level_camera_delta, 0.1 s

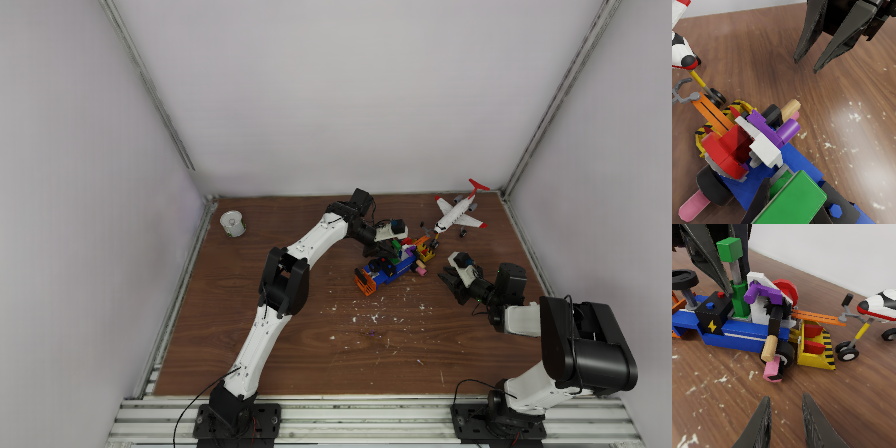R 285 801 466, -59 37 71, 74 -10 67, 26. L 146 783 530, 79 59 -17, -22 1 -98, 22. Camera 879, -3 77 64, 100 4 0

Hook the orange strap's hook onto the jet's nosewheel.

R498503497498497501501 L502497495499491503478
